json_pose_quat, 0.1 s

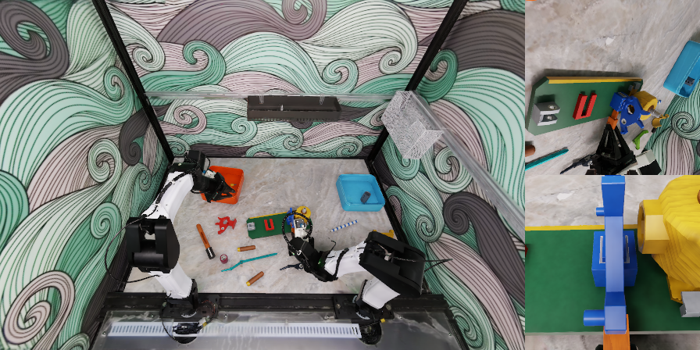R 261 -85 34, 84 16 -52, 19 -98 -1, 13. L 357 178 195, 20 -67 -71, 45 -58 68, 20. Camera -135 54 887, 65 0 -76, 1 -100 1
{"right": {"position": [0.261, -0.085, 0.034], "rotation": [0.050, -0.867, -0.079, -0.489], "gripper": 0.013}, "left": {"position": [0.357, 0.178, 0.195], "rotation": [0.380, 0.889, 0.255, 0.006], "gripper": 0.020}}

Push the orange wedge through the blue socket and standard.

{"right": {"position": [0.269, -0.084, 0.035], "rotation": [0.051, -0.866, -0.081, -0.491], "gripper": 0.008}}
